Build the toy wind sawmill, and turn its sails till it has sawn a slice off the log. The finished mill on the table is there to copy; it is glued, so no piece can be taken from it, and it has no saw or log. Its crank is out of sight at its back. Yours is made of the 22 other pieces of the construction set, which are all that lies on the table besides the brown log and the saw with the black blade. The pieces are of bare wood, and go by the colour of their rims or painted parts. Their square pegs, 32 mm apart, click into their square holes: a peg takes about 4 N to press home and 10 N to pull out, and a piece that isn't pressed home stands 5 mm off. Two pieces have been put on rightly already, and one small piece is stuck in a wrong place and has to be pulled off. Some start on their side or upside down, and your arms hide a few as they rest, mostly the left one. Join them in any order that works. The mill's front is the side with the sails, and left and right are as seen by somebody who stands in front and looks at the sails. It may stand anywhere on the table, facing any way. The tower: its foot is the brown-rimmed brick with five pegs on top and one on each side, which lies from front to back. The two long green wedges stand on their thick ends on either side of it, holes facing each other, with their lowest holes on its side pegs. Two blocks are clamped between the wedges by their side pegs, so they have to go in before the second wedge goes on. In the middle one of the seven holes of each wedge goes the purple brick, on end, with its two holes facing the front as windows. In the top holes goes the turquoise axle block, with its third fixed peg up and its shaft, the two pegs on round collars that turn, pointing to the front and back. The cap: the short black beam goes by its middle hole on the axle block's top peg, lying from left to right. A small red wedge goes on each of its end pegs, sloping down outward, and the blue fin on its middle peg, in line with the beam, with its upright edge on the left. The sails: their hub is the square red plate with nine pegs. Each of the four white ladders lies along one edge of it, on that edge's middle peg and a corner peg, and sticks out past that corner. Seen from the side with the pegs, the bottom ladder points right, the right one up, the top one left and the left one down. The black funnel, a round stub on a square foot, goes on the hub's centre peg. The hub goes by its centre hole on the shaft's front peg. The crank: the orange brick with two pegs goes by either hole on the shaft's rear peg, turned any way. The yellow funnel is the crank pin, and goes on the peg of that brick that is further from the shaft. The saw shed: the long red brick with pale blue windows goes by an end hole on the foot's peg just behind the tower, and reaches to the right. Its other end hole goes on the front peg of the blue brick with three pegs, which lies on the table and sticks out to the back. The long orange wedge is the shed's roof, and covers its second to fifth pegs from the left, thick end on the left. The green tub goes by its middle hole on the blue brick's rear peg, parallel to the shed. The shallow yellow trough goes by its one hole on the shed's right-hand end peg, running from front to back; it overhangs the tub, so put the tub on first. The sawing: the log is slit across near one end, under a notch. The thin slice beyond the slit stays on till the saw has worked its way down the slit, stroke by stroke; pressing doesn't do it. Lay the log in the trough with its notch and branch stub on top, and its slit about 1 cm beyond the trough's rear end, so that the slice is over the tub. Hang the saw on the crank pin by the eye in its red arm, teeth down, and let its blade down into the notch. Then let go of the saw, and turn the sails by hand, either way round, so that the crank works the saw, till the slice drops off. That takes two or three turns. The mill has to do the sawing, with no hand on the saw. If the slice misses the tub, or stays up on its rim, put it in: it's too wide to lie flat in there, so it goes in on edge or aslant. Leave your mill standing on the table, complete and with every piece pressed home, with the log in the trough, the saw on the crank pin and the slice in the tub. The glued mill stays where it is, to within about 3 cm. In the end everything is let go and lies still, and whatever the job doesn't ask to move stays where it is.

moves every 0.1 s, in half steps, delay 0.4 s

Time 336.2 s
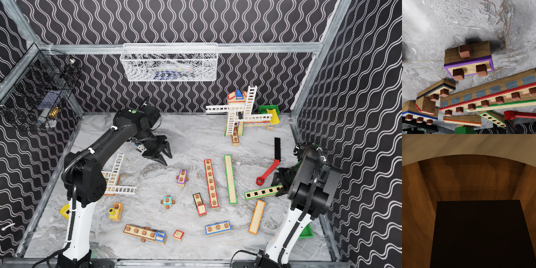C552 R575723352459590489519497402045 L465695370547586481541497591035

R523446508504498499500
R515458504
R508472500
R503480497
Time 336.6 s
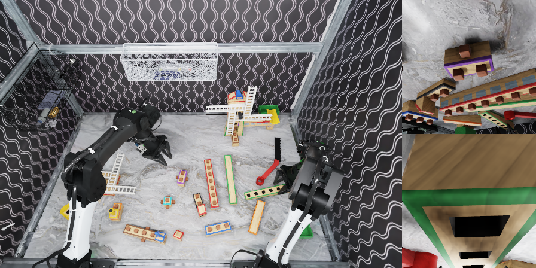C552 R577719353459590490519497402045 L465695370547586481541497591035

R504482499
R506484502
R508484502
R507486504
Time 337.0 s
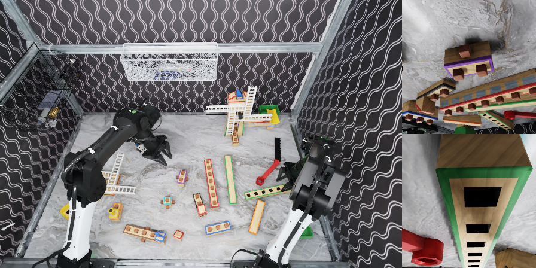C552 R579716354459591491518498402045 L465695370547586481541497591035

R505488503
R502492501
R500494500
R500496500
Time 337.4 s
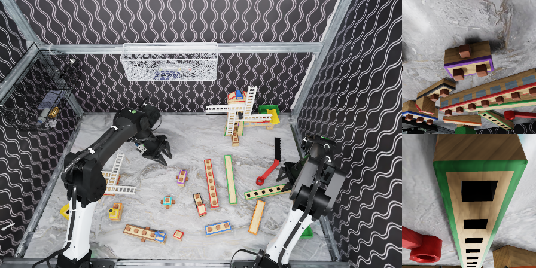C552 R579715354458590490519498402045 L465695370547586481541497591035

R499496502
hold
hold
hold
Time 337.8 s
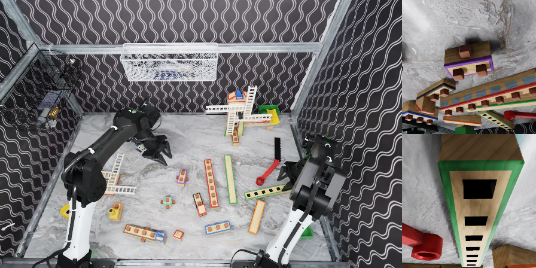C552 R580714354458590490519498402045 L465695370547586481541497591035

hold
hold
hold
L500502500507510498500
L500502500511518497500
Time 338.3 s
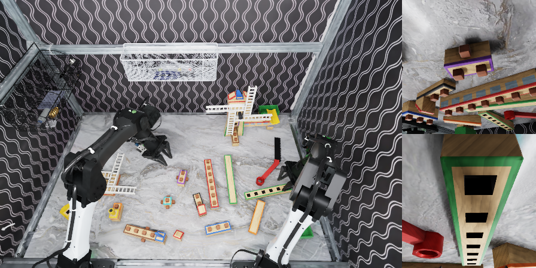C552 R580713354459591491519499402045 L465695370547586481541497591035

L500504500516526494500
L501506498518530494500
L501508498522536494500
L501508498527542493500
L502506499531546492500
L502504501534550490500
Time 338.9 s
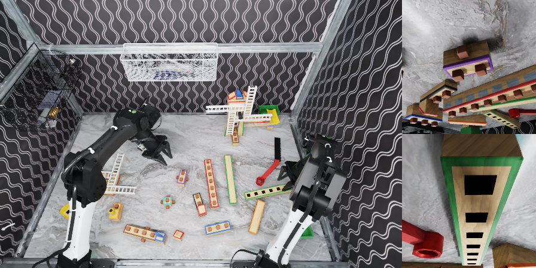C552 R580713354459591491519499402045 L465695370547586482548492588035

L502500501534550490500
L501502502536552491500
L500504500536552491500
L501504498535552493500
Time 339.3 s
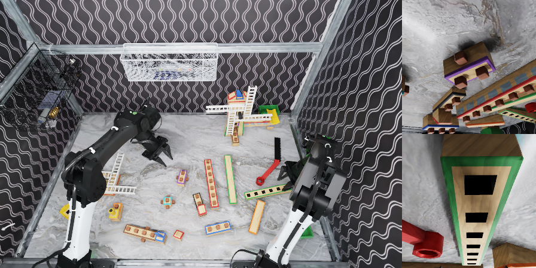C552 R580713354459591491519499402045 L465696370547586482560484578035

L502504499535552493500
L502502501536552491500
L502504499535552493540
L502504499537552493540
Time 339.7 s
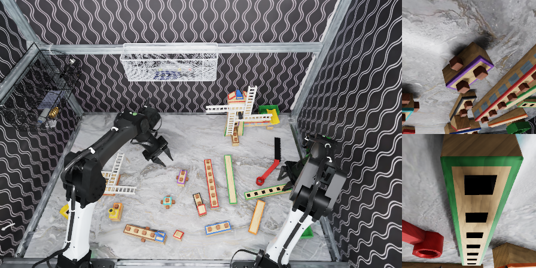C552 R580713354459591491519499402045 L465697370548586483576469557035

L504504501537552493525
L504504501537552493500
L503504503537554491500
L502506501537554493500
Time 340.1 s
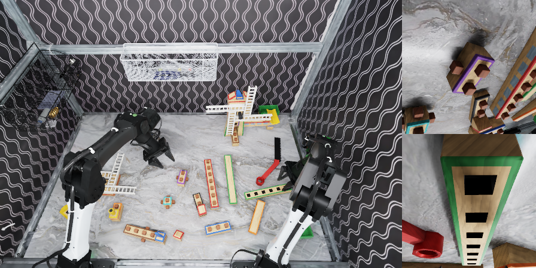C552 R580713354459591491519499402045 L465698369548586483585460534063

L502506501537554493500
L504504501537552493500
L504504501537552491500
L504504501539554492500
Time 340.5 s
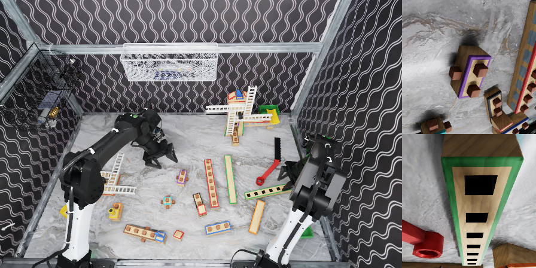C552 R580713354459591491519499402045 L465699368548586484588453507078

L503504503539554492500
L505504503539554492500
L505504503539554494500
L506504502539554494500
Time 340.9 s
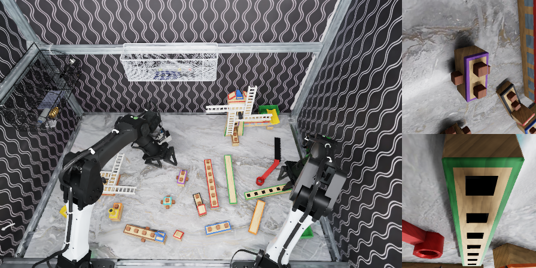C552 R580713354459591491519499402045 L465700368548587485584450481078

L506504502539554494500
L506504502537554493500
L505504503537554491500
L505504503537554491500
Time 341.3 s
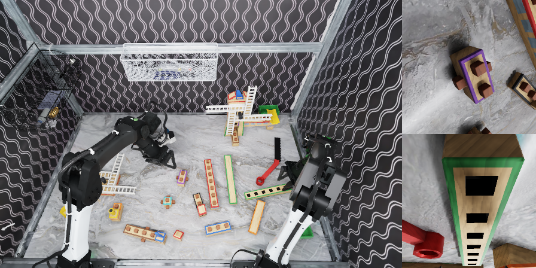C552 R580713354459591491519499402045 L465702367548587486576451457078

L504506501537552493500
L506504502539552494500
L506502502539554492500
L508502502539554492500
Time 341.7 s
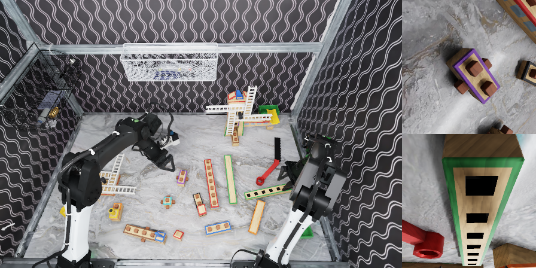C552 R580713354459591491519499402045 L465703367548587487559457432078

L507504504539554492500
L506504502537554493500
L506504502537554493500
L506504502537554493500
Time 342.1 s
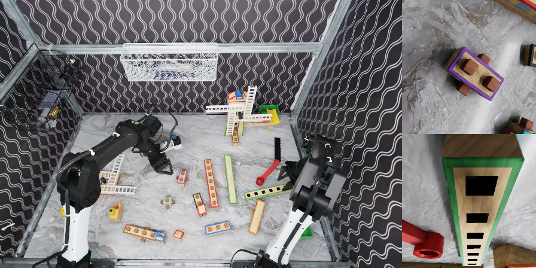C552 R580713354459591491519499402045 L464704366549587488540466415078

L506506500537554493500
L508506500537552493500
L510506501535548493500
L510508501533544494500
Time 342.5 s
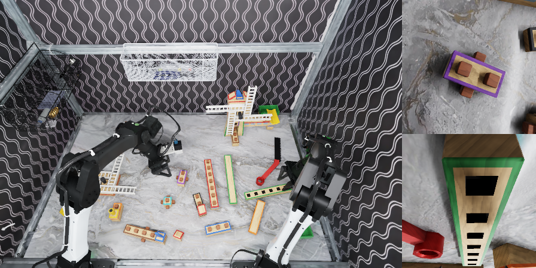C552 R580713354459591491519499402045 L464706366549586489517478404078

L512510501524532496500
L514512502518522496500
L516514502513512497500
L515518500509508498500
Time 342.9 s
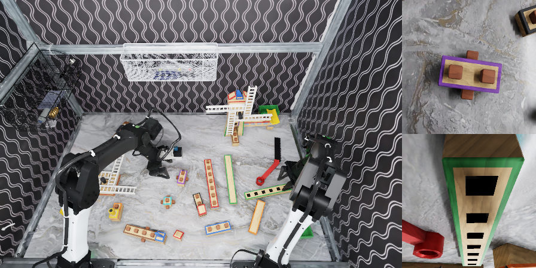C552 R580713354459591491519499402045 L464707366549586489494491401078

L515518500506506500500
L515518500506504500500
L512516501504504499500
L508516500
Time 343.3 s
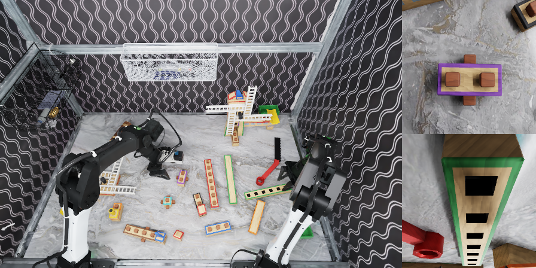C552 R580713354459591491519499402045 L466709365549586490485498401078

L506512502
L506512502
L506512502
L504512499
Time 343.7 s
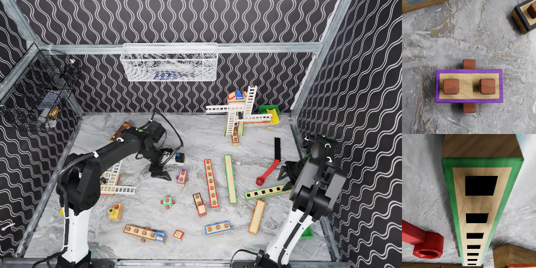C552 R580713354459591491519499402045 L467710365550586491483499401078

L502512499
L501512498
L499510498
L499508498
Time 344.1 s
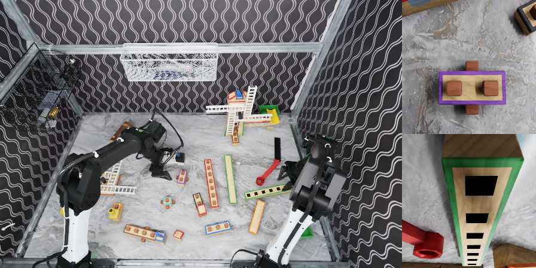C552 R580713354459591491519499402045 L468710366550586492483500401078

L499508498
L498506499
L500506500
L500504500
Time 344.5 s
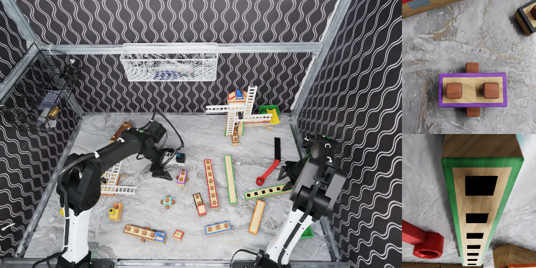C552 R580713354459591491519499402045 L468711366550586492482501402078

hold
hold
hold
hold
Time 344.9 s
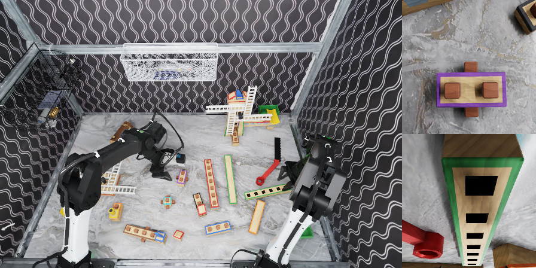C552 R580713354459591491519499402045 L468712365550586491482500402078

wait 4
L504502501
L508508502
L510514501
L512518501502500499500
L514522502
L512526501
L511532497
L510536494
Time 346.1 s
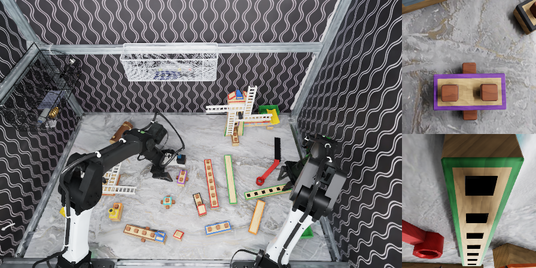C552 R580713354459591491519499402045 L468712365549586491482500402078

L510536494
L511532497
L511530497
L507526498
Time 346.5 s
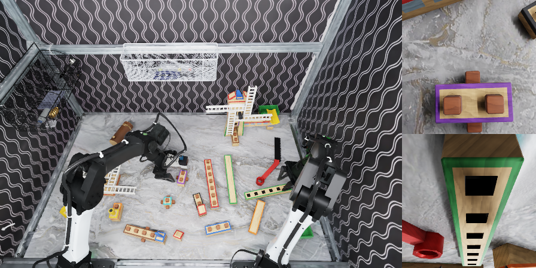C552 R580713354459591491519499402045 L470715365550586492480502402078

L505526495
L505526495496496501500
L505526495
L505524495
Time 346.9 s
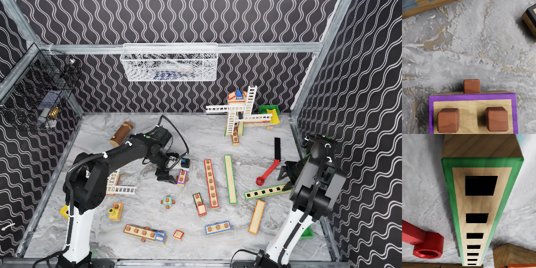C552 R580713354459591491519499402045 L472718365550586492480502402078

L505520497
L503512497
L501510498
L501510498
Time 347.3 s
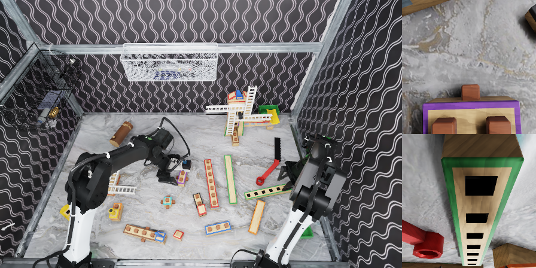C552 R580713354459591491519499402045 L473721364550586491480501402078

L501510496
L501510496
L499510496
L499508498
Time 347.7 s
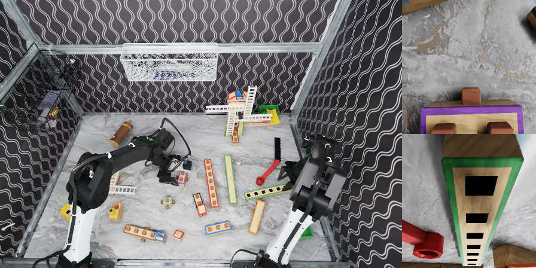C552 R580713354459591491519499402045 L474721365550586491480501402078

L498504499
hold
hold
L500500500500500500460
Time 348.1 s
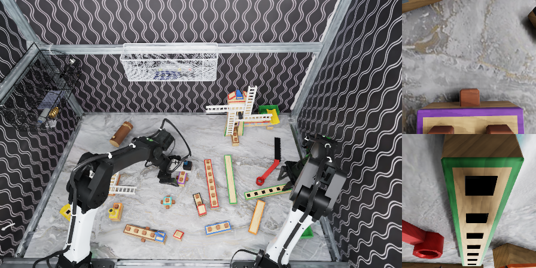C552 R580713354459591491519499402045 L474722364550586491481501402078

L500500500500500500460
L500500500500500500460
L500500500500500500460
L500500500500500500460
